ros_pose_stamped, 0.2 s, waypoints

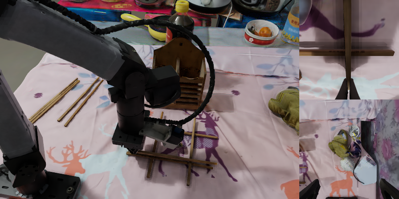R 278 -354 297, 43 0 -90, 1 -100 0, 93. L 125 110 29, -1 -1 -100, -100 -1 1, 6. Camera -238 1 554, 71 14 -69, 19 -98 0
right_pose: {position: {x: 0.2779, y: -0.3538, z: 0.2973}, orientation: {x: 0.975, y: 0.006, z: 0.222, w: 0.000}}
right_gripper: {position: 0.0932}
left_pose: {position: {x: 0.1254, y: 0.1102, z: 0.0293}, orientation: {x: 0.710, y: -0.704, z: 0.000, w: 0.004}}
left_gripper: {position: 0.0056}

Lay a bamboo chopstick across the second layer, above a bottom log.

right_pose: {position: {x: 0.2779, y: -0.3536, z: 0.2974}, orientation: {x: 0.975, y: 0.006, z: 0.222, w: 0.000}}
left_pose: {position: {x: 0.1273, y: 0.1082, z: 0.0311}, orientation: {x: 0.708, y: -0.706, z: 0.004, w: 0.003}}
left_gripper: {position: 0.0000}
